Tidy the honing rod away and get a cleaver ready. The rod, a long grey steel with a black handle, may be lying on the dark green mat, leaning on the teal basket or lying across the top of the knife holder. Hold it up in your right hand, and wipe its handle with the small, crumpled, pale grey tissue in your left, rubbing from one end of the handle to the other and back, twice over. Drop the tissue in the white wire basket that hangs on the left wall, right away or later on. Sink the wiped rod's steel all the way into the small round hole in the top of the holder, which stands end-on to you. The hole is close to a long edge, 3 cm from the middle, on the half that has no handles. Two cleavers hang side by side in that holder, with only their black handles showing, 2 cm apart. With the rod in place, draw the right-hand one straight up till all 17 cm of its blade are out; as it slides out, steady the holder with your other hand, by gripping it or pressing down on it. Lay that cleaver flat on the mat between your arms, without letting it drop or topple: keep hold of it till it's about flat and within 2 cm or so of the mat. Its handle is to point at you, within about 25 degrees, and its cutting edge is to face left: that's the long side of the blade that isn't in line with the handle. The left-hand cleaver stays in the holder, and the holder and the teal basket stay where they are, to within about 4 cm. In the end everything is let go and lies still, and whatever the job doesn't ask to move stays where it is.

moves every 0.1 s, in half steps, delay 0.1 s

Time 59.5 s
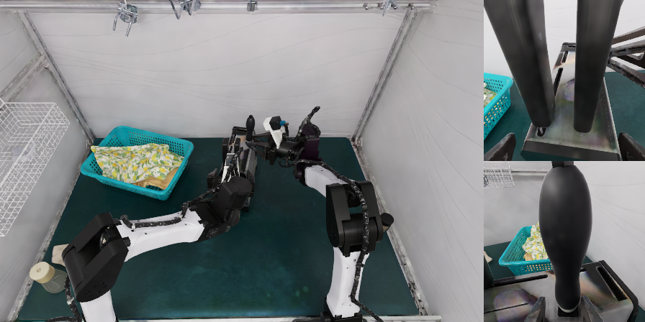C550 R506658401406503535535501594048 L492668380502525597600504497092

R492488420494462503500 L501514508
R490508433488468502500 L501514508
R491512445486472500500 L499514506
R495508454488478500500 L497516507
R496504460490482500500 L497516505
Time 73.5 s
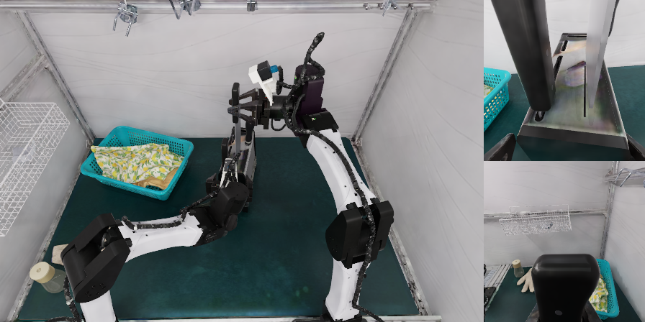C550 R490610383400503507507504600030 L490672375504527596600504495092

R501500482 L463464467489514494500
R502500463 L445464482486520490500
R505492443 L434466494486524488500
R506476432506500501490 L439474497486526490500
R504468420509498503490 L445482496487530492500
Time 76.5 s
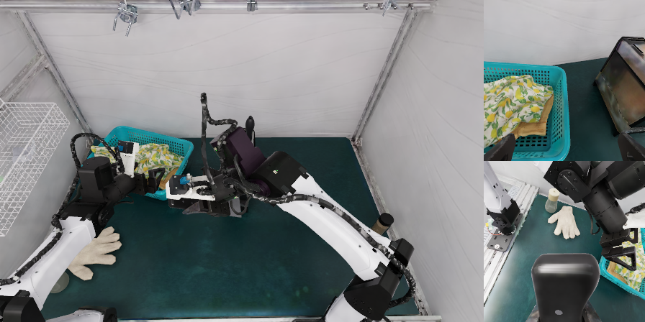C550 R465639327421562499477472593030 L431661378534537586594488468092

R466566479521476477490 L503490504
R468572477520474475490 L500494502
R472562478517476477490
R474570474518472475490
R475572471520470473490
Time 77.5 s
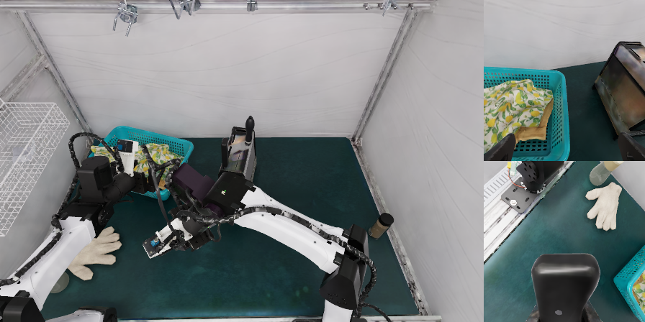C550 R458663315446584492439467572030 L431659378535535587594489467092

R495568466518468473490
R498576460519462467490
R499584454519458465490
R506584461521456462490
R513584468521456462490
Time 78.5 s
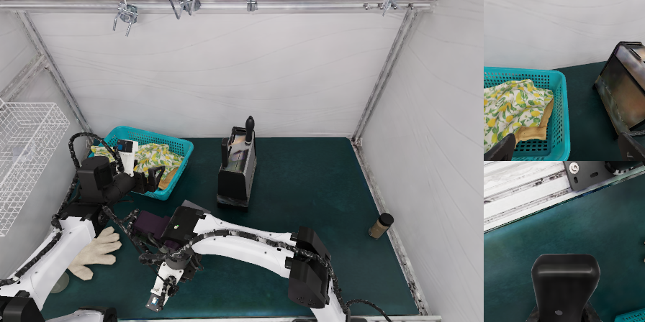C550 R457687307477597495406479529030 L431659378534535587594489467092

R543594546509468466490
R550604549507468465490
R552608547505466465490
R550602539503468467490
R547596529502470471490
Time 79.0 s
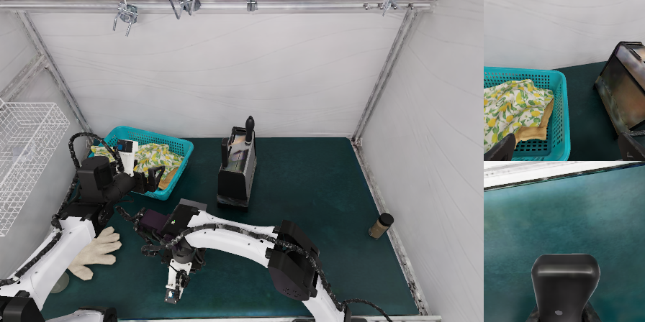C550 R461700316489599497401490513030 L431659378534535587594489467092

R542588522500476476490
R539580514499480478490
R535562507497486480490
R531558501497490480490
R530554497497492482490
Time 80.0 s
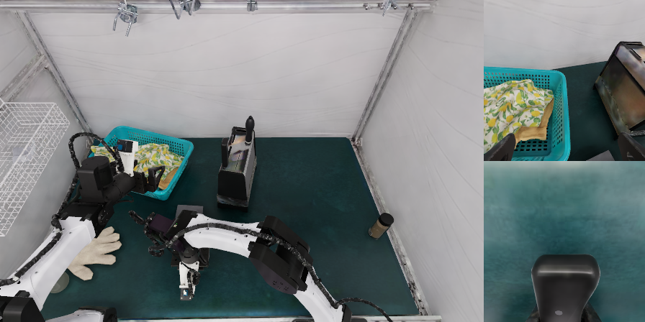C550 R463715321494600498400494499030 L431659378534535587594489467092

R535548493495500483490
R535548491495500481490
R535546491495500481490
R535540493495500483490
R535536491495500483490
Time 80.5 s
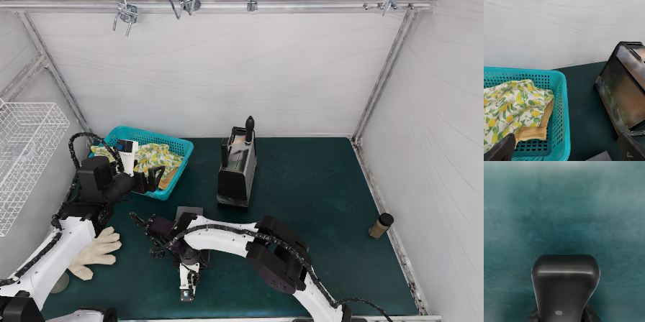C550 R463718321494600498400494499030 L431659378534535587594489467092

R537532490495500481490
R535528491495500483490
R535528491495500483490
R535526491495500483490
R529520493496500484490
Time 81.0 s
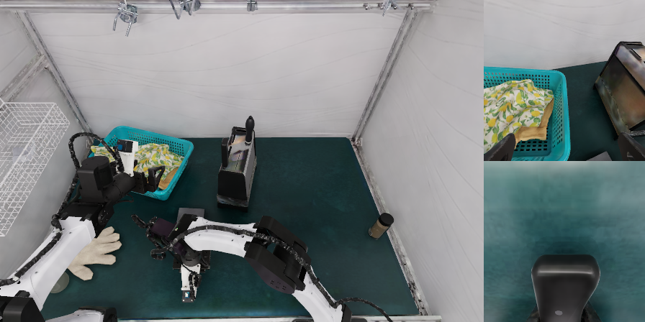C550 R465720320498600498400498499030 L431659378534535587594489467092

R519510495497500490490
R516506496497500492490
R516506496497500492490
R514506496497500492490
R512506496497500494490
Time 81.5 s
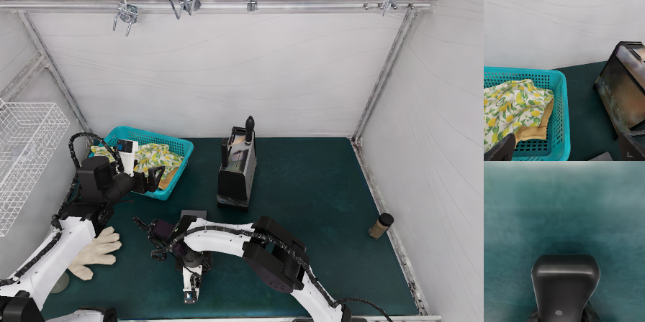C550 R466721320500600497400500499030 L431659378534535587594489467092

R510504497
R508504497
R506506497
R504504497
R504504497
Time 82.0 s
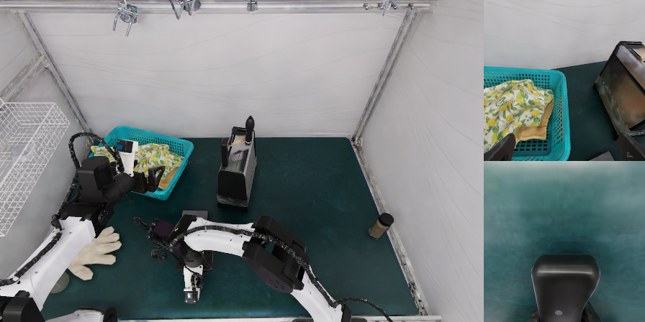C550 R467721320501600496400501499030 L431659378534535587594489467092

R504504497
R504504497
R504504497
R504504499
R504504497
R504504499
R504504499
R504504497
R504504497500500498522
R504504497500500498522
R502504498500500498519
R484506500501498506500
R484506500501498506500
R484506500501498506500
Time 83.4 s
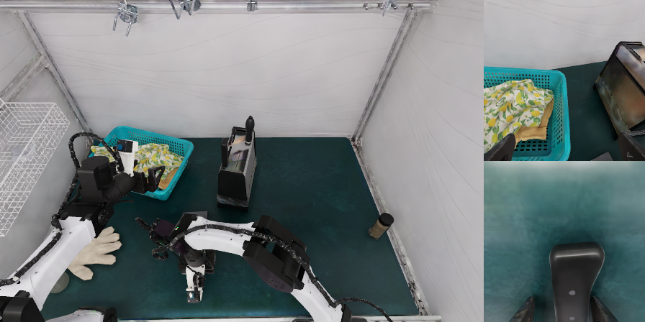C550 R470720320505600496400505499051 L431659378534535587594489467092

R484506500501498506500
R484506500501498506500
R484506500501498506500
R484504500501500506500
R484494500501500506500
R484484500501500506500
R482458501501500506500
R482430501501500508500
R476404504504500512500
R472384504504500516500
R472390504506500515500
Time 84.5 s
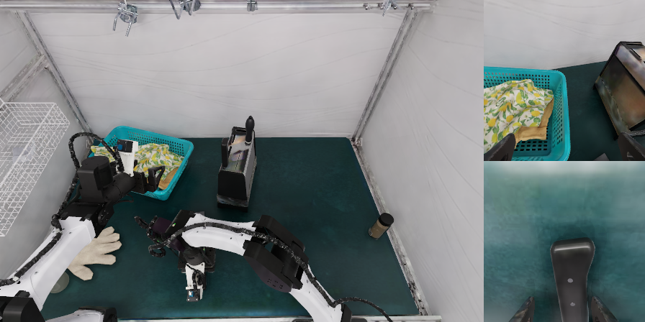C550 R471714320510599494400510499051 L431659378534535587594489467092

R476400504507500517500
R480424501507500517500
R478440501507500517500
R472446504507500521500
R467446507510500523500
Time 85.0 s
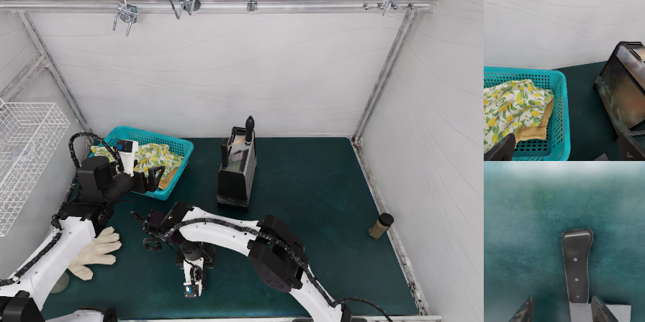C550 R472708319513599492401513499051 L431659378534535587594489467092

R463448510510500525500
R463448510510500525500
R465450509510500523500
R471458507507500521500
R479476505504500514500
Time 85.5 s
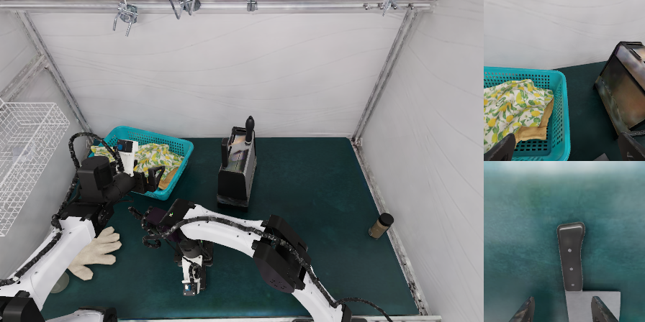C550 R470703320507600495400507499051 L431659378534535587594489467092

R488496502501500506500
R494508499
R496510499
R498510498
R499510496
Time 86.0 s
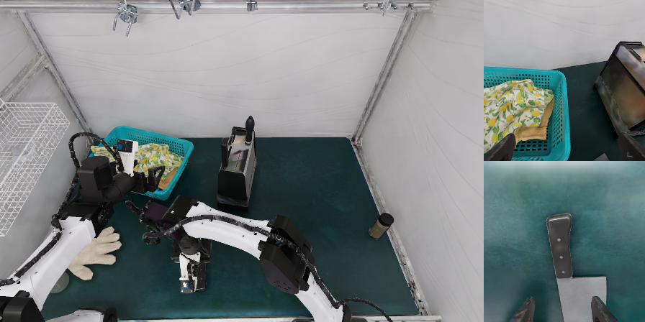C550 R468700321502600498400502499051 L431659378534535587594489467092

R501510496
R502510498
R502510498
R502510498
R502508498
R502508500
R502506500
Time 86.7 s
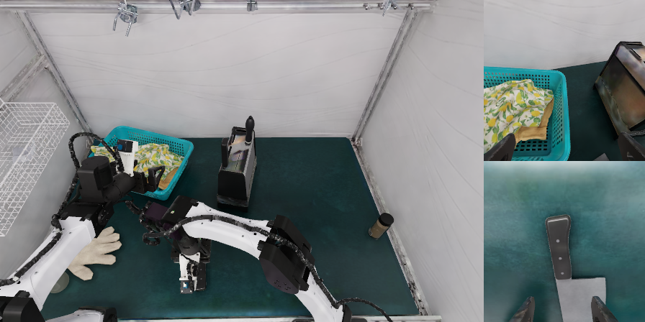C550 R468701321502600497400502499051 L431659378534535587594489467092

R502504500
hold
hold
hold
hold
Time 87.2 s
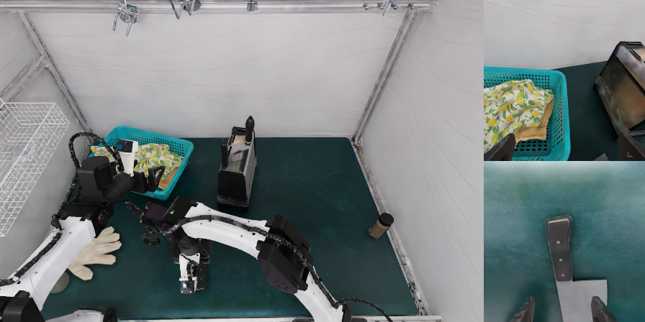C550 R468701321502600497400502499051 L431659378534535587594489467092

hold
hold
hold
hold
hold
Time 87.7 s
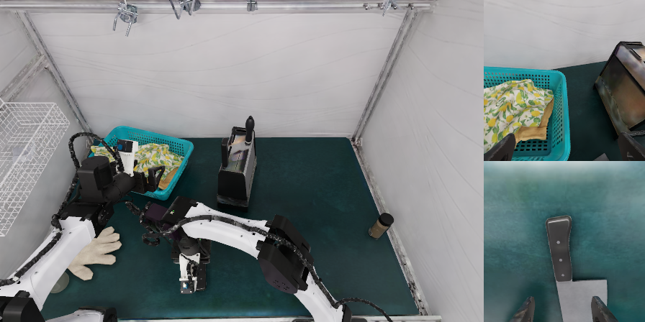C550 R468701321502600497400502499051 L431659378534535587594489467092

hold
hold
hold
hold
hold
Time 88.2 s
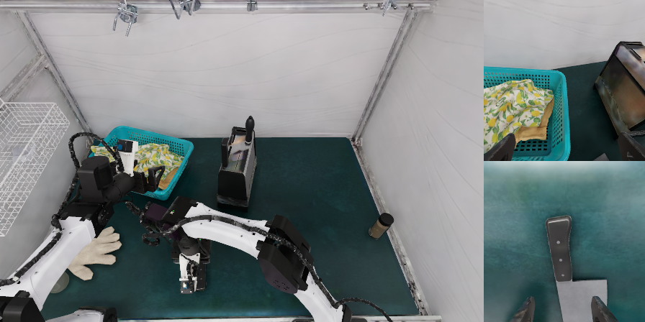C550 R468701321502600497400502499051 L431659378534535587594489467092

done
